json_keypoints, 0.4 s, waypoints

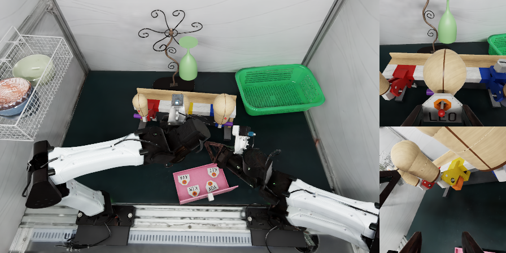R 198 -70 204, 70 67 -22, 33 -59 -74, 48. L 261 43 276, 91 0 -41, -1 -100 -2, 45. Camera -153 -1 861, 54 1 -84, 2 -100 0
{"right": {"points": [113.6, -150.6, 230.1, 186.9, -49.7, 228.9, 209.5, -89.6, 178.6]}, "left": {"points": [152.0, 43.0, 325.4, 261.0, 10.2, 275.4, 261.7, 75.4, 276.6]}}

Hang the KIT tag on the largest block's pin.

{"right": {"points": [114.6, -129.1, 198.6, 169.3, -41.6, 128.6, 193.1, -101.2, 105.8]}, "left": {"points": [152.2, 41.7, 321.6, 260.9, 2.3, 269.6, 261.2, 84.2, 272.8]}}
